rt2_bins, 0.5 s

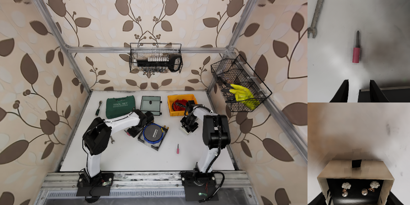R 331 -293 24, 0 2 -100, -77 -64 -1, 73. L 277 104 64, 14 35 -93, 78 -61 -12, 34. Camera -121 -35 885, 63 -1 -78, -1 -100 0

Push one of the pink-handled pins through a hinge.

0 128 128 128 128 128 128 64 128 128 128 129 128 128 162
